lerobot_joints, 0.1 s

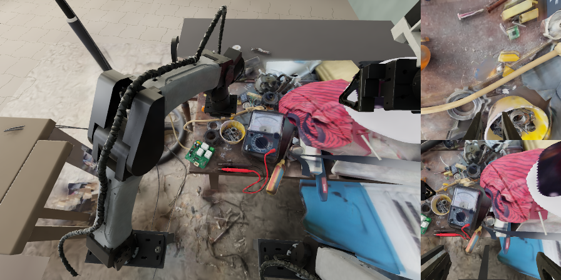R joints -12 77 98 -83 -6 -12, 279 -274 323, 49 0 -87, 1 -100 1, 93. L joints -30 132 109 -57 3 -25, 419 -20 54, 13 -14 -98, -9 -99 13, 23. Camera 61 -4 564, 45 5 -89, 6 -100 -2
{"right_j1.pos": -12.2, "right_j2.pos": 76.6, "right_j3.pos": 98.0, "right_j4.pos": -82.5, "right_j5.pos": -5.6, "right_j6.pos": -11.5, "right_grip.pos": 100, "left_j1.pos": -29.8, "left_j2.pos": 131.6, "left_j3.pos": 109.0, "left_j4.pos": -57.1, "left_j5.pos": 3.3, "left_j6.pos": -25.4, "left_grip.pos": 24}

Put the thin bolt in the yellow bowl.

{"right_j1.pos": -12.2, "right_j2.pos": 76.6, "right_j3.pos": 98.0, "right_j4.pos": -82.5, "right_j5.pos": -5.6, "right_j6.pos": -11.5, "right_grip.pos": 100, "left_j1.pos": -24.6, "left_j2.pos": 128.7, "left_j3.pos": 103.3, "left_j4.pos": -43.0, "left_j5.pos": 13.7, "left_j6.pos": 5.9, "left_grip.pos": 23}
